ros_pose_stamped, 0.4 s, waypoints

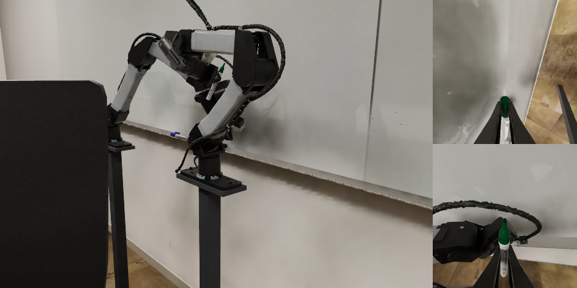R 155 -155 277, 93 23 -28, 13 -94 -32, 13. L 283 -73 55, 54 -5 -84, -84 -6 -54, 14. Camera -624 -1083 330, 63 75 -22, 77 -64 0
right_pose: {position: {x: 0.1551, y: -0.1552, z: 0.2772}, orientation: {x: -0.800, y: 0.040, z: -0.573, w: 0.173}}
right_gripper: {position: 0.0129}
left_pose: {position: {x: 0.2833, y: -0.0732, z: 0.0555}, orientation: {x: -0.692, y: 0.664, z: -0.222, w: 0.175}}
left_gripper: {position: 0.0137}

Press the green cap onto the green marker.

right_pose: {position: {x: 0.1552, y: -0.1554, z: 0.2775}, orientation: {x: -0.799, y: 0.040, z: -0.574, w: 0.173}}
right_gripper: {position: 0.0000}
left_pose: {position: {x: 0.2834, y: -0.0715, z: 0.0538}, orientation: {x: -0.691, y: 0.666, z: -0.218, w: 0.179}}
left_gripper: {position: 0.0000}
